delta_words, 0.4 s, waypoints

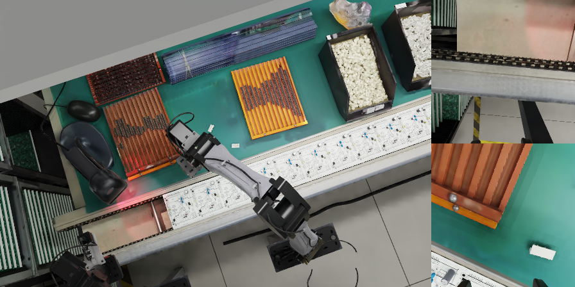R -71 1270 187, -18 98 1, 72 12 69, 47. L -304 1233 -113, -7 99 15, 91 0 42, 30. Camera 1337, 0 98 19, 100 0 0

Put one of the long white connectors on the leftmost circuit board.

R right 19 down 6 away 17 tipnear 4 cw 13 tipright 11 open 1 L up 1 away 1 tipaway 0 open 1
